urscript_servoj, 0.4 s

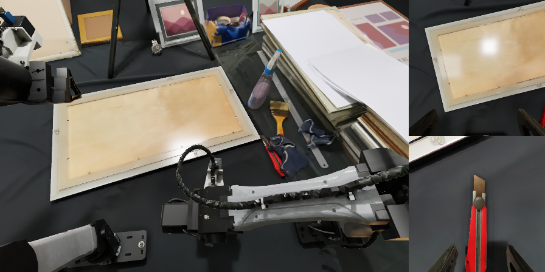R joints 85 112 78 -59 26 95, 102 24 52, 43 -9 -90, -16 -99 2, 57. L joints 12 77 97 -84 7 11, 278 353 304, 45 -1 -89, 0 -100 2, 93. Camera -17 80 624, 49 -8 -87, -9 -100 4
servoj([1.4833, 1.9617, 1.3579, -1.0291, 0.4540, 1.6508]) # right
rq_move(100) # right
servoj([0.2176, 1.3501, 1.6977, -1.4575, 0.1162, 0.1904]) # left
rq_move(0) # left

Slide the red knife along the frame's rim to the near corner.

servoj([1.4707, 1.9951, 1.3121, -0.9273, 0.4543, 1.6429]) # right
rq_move(102) # right
